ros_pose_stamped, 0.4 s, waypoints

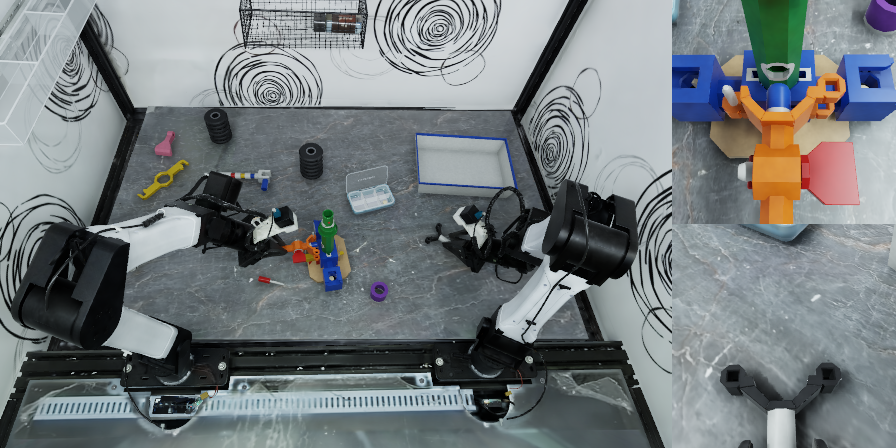R 283 -291 18, 53 66 -53, 76 -64 -3, 29. L 232 108 86, 11 -70 -70, -99 -15 -1, 13. Camera -196 20 860, 53 -4 -85, -3 -100 3
right_pose: {position: {x: 0.2825, y: -0.2906, z: 0.0182}, orientation: {x: -0.796, y: -0.363, z: -0.434, w: 0.215}}
right_gripper: {position: 0.0288}
left_pose: {position: {x: 0.2316, y: 0.1076, z: 0.0857}, orientation: {x: 0.698, y: -0.603, z: 0.295, w: 0.249}}
left_gripper: {position: 0.0131}

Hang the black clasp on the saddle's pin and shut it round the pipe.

right_pose: {position: {x: 0.2817, y: -0.2908, z: 0.0134}, orientation: {x: -0.802, y: -0.368, z: -0.427, w: 0.198}}
left_pose: {position: {x: 0.2316, y: 0.1076, z: 0.0858}, orientation: {x: 0.698, y: -0.603, z: 0.296, w: 0.249}}
left_gripper: {position: 0.0000}
